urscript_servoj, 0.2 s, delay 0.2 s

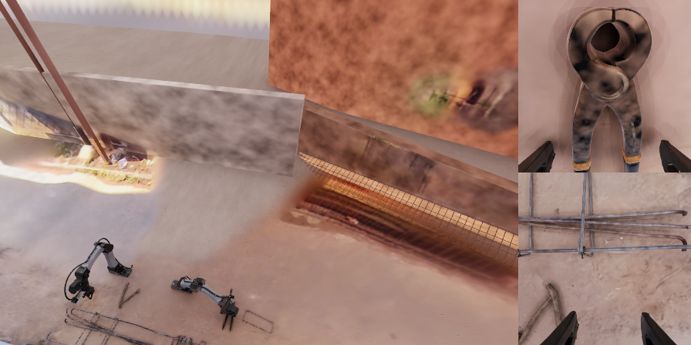R joints 0 75 74 -65 0 0, 299 -308 228, 40 0 -92, 1 -100 0, 55. L joints 76 137 110 -57 -1 -103, 111 784 18, 2 11 -99, 0 99 11, 92. Camera 646 1150 2292, -68 -16 -71, -22 98 0
servoj([0.0048, 1.3167, 1.2934, -1.1307, -0.0012, 0.0014]) # right
rq_move(103) # right
servoj([1.3351, 2.3839, 1.9271, -0.9955, -0.0116, -1.8062]) # left
rq_move(2) # left

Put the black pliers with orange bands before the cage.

servoj([1.3348, 2.3839, 1.9261, -0.9929, -0.0116, -1.8059]) # left
rq_move(166) # left
